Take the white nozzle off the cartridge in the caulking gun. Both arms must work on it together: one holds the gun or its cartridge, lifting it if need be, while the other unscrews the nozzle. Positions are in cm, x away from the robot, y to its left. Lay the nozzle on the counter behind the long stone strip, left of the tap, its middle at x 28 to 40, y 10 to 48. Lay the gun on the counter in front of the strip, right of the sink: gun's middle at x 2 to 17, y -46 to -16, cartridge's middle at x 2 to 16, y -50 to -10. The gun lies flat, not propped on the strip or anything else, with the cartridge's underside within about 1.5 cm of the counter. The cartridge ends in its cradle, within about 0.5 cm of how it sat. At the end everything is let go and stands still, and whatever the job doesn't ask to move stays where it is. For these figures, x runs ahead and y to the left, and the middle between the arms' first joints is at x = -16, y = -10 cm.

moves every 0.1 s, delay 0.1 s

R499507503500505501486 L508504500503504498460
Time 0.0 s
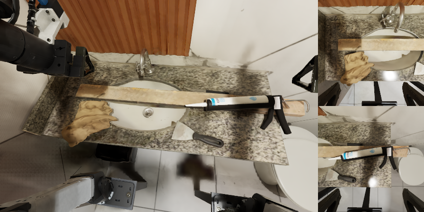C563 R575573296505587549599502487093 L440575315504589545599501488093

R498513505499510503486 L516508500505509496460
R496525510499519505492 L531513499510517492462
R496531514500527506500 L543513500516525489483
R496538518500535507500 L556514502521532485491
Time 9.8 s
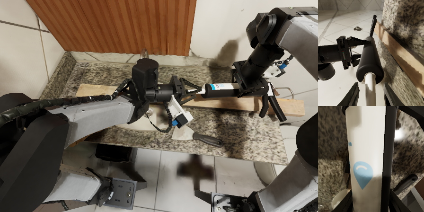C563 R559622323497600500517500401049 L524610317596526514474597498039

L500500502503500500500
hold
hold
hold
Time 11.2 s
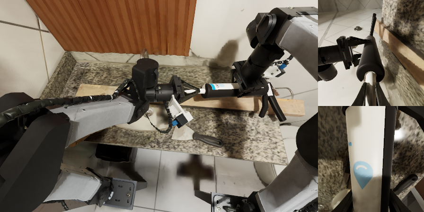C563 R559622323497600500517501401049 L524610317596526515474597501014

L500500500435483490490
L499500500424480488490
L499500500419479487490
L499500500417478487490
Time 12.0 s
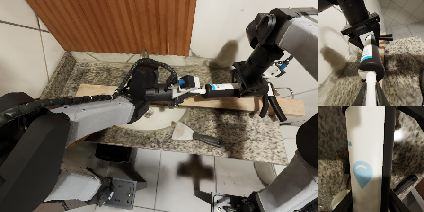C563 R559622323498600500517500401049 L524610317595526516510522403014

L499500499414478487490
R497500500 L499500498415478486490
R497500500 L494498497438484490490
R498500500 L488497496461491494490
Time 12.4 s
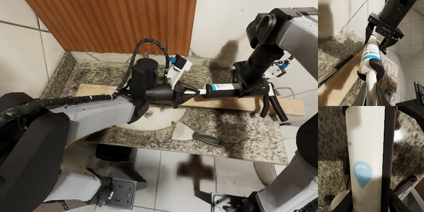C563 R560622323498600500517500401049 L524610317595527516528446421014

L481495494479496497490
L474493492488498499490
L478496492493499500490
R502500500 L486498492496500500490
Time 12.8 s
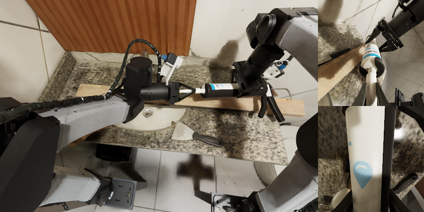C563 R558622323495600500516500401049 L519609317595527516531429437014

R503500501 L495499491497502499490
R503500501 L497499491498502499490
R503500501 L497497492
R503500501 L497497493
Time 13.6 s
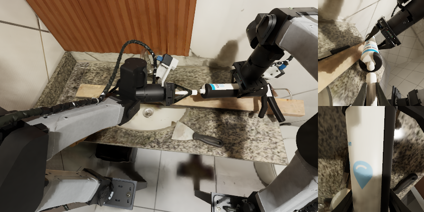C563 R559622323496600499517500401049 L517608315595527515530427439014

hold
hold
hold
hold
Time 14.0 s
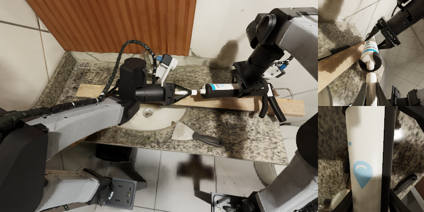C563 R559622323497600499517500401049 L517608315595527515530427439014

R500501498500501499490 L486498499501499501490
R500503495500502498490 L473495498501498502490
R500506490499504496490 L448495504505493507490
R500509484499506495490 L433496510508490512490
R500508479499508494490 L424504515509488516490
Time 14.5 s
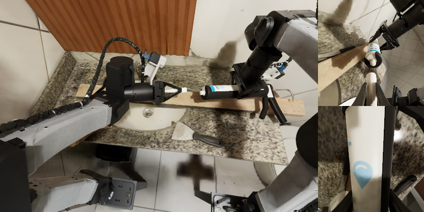C563 R559624321499600498516498401049 L505605317593529523536429440014

R501507478500509492490 L423512516508489518490
R502507478500510491490 L425514519509490518490
R503509479500510491490 L425511520510491518490
R504512479499511491490 L427510522511491518490
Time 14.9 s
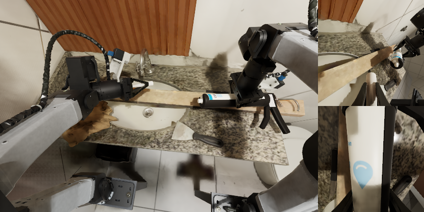C563 R558627314505600495509495401049 L478607325581540543558442444014

R505513479499511490490 L428511526511491519490
R505515480499511490490 L431518535510490519490
R505517481499511489490 L433522542510489519490
R505519484499511489490 L439527553511488520490
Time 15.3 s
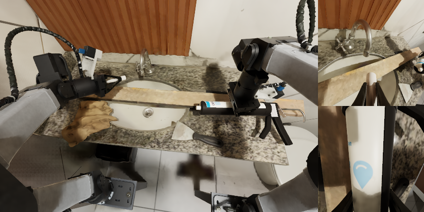C563 R558631308511599492500492400049 L454610334567546558574457448014

R506521486498511489490 L442528563513487521490
R506523489499508491490 L448529573514485522490
R507526490499506493490 L450529579516484523490
R506527491498504495490 L452531582517482523490
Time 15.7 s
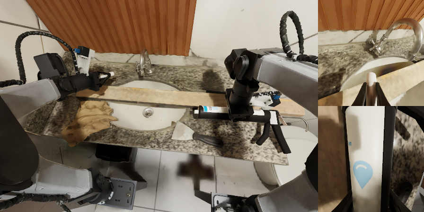C563 R558637305517598491492492401049 L438622350551552568586473456014

R506526492498503496490 L454532582517481522490
R505523494497502496490 L464533572514485516490
R505523493496501496490 L471533562511490511490
R505519491495501496490 L481527544509494507490
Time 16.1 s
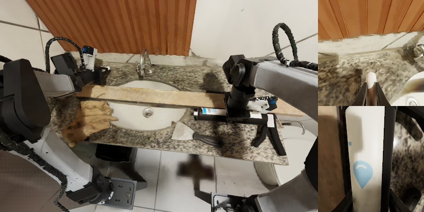C563 R558641306518598493490495401049 L427637371532552579594492467014

R505515489495501496490 L489524532507496505490
R504513490495501497490 L495517520505497504490
R504512490495501497490 L498512516504498503490
R503512490495501497490 L499506513504498503490
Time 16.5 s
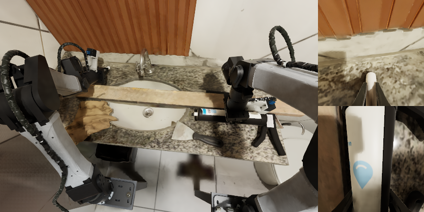C563 R559643306519598493490495401049 L424645378528551582595496470014

R503512490495501497490 L498503512503498502490
R503511490496501498490 L498503510503498502490
R501507493497501500490 L499504509
R500503497 L499506508
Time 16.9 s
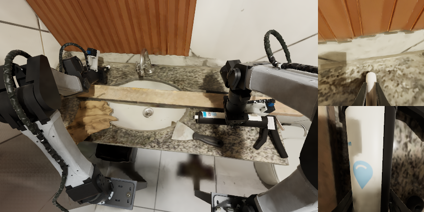C563 R560645303522597489490491401049 L424645379527549583595498470014

L499507507
L500506506
L499502504
L499500502
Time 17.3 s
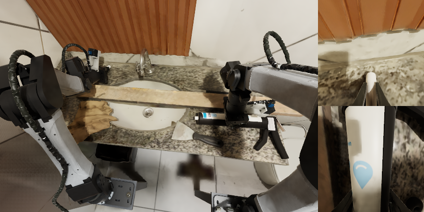C563 R560645303522597489490491401049 L424646380526548584596499471014

hold
R498501500
R498501500
R498501500
R498501500
R498501500
R498501500500500501517 L500500500500501500518
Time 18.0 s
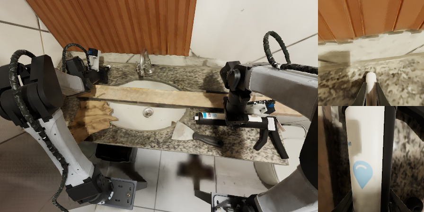C563 R560645303522597489490491401049 L423646381525548584596499472014

R498500501500500501517 L500500500500501500518
R498500500500500501515 L500500500499501500515
hold
L501502498
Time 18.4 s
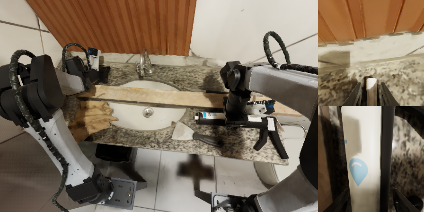C563 R559646303521597489489491401064 L423646381525548584596500472030

L502503498
R501490501 L501491495
R501479501 L500479492
R501463500 L497461484
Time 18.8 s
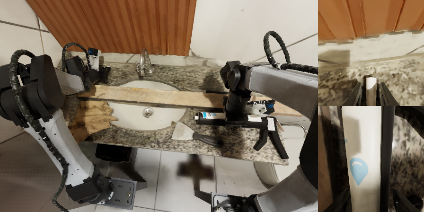C563 R559645303521597489489491401064 L423647381526550583596498471030

R501451498 L495441479
R501441495 L491432470504500501500
R501437492 L489436464503500501500
R502445489 L491454463
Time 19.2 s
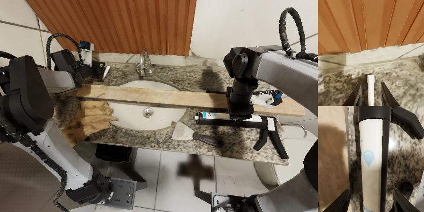C563 R559632306521597491489493401064 L421631376525548584596499472030

R502454486496499499500 L494467465
R502471485496499499500 L499483476498502499500
R502482486497499499500 L503493483498502499500
R502490488 L504498489
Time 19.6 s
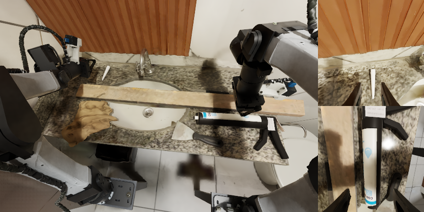C563 R559621306521597490489492401064 L418621368525547585596500472030

R502491492 L503497491
R502491494 L502495493
R502491495 L502493494
R502493496 L501493495
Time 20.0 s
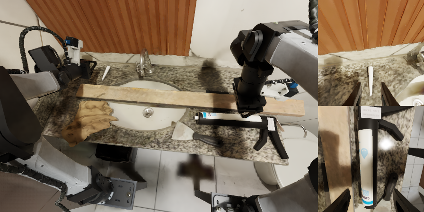C563 R559620304521597488489491401064 L419622367526549583596498471030

R501496497 L500493497
R501500498 L499495499
hold
hold
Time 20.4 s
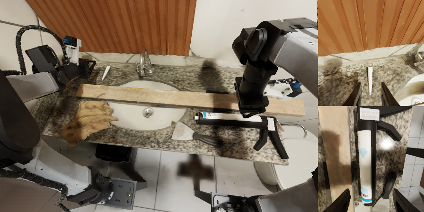C563 R559618303521597489489492401064 L419620366526548584596499471030

hold
hold
hold
hold
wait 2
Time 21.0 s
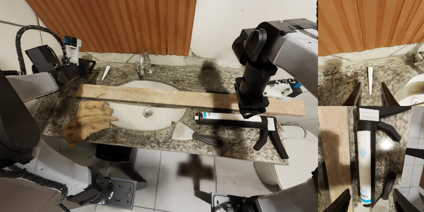C563 R560618303521597489489491401064 L419620366526548584596499471030

hold
hold
hold
hold
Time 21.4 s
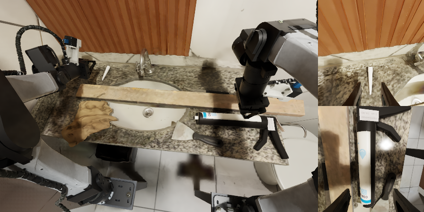C563 R560618303521597489489491401064 L419620366526548584596499471030

hold
hold
hold
hold
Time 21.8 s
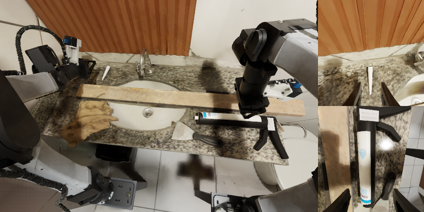C563 R560618303521597489489491401064 L419620366526548584596499471030

done
